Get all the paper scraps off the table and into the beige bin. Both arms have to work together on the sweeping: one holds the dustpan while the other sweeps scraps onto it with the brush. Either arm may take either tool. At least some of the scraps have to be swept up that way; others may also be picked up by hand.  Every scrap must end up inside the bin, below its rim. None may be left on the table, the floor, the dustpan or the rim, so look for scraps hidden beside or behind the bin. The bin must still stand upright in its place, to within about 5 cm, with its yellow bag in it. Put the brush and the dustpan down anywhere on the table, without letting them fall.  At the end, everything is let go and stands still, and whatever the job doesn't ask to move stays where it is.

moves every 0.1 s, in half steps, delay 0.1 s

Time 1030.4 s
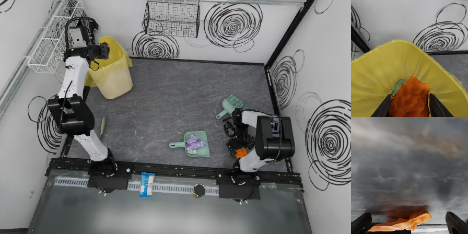C561 R582736329522591465590494543092 L409662432507558581600500491044

R499504484493502510460 L500504502500498498525
R499502488495502510460 L506480500506500498523
R497502490494500508460 L512456495514500495500
R494502492494498508460 L545428474522508495500
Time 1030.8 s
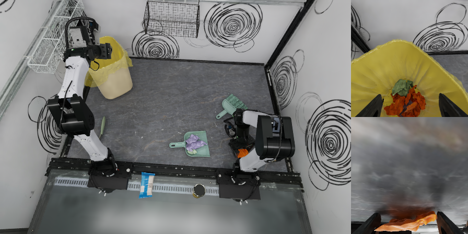C561 R583736328521591464591496541068 L409662432507558581600500491068

R492502492496498508460 L573400450530516494500
R491498482492498508490 L616408412532532494500
R491494474486500509490 L640426388530542494500
R493470472484500509490 L646474374520550497500
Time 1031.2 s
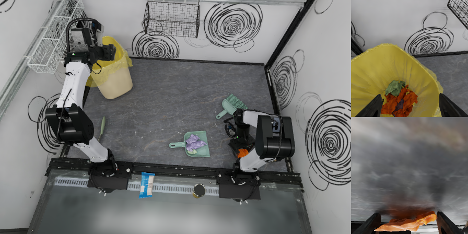C561 R583736328521591464591496542068 L419655423514552584599499484068

R492446470482500509490 L642508374512554499500
R493412488491504511490 L630542381504554502500
R492388508501506510490 L622562381500554502500
R463388526507510512490 L612576386498554504500
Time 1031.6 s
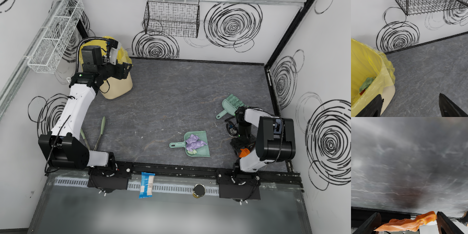C561 R584729328520590462591498542068 L441660402536550579591499459068

R433400528509512514490 L606584388496554506500
R381436516501504514490 L601588395496554508500
R342462508497500512490 L601592397497552510500
R318482502493496510490 L599594399499552510500
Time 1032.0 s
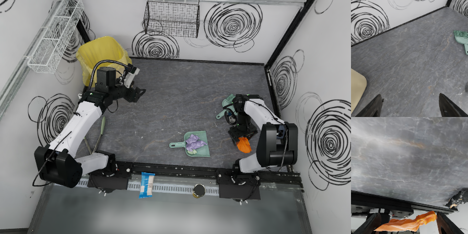C561 R571716337519594471589496546068 L459679381554559560575499434068

R312490502490500509490 L597594401501550512500
R310494512497502510490 L593594403501546512500
R311494518501502510490 L591594405501544512500
R339506514501504510490 L581590412501540512500
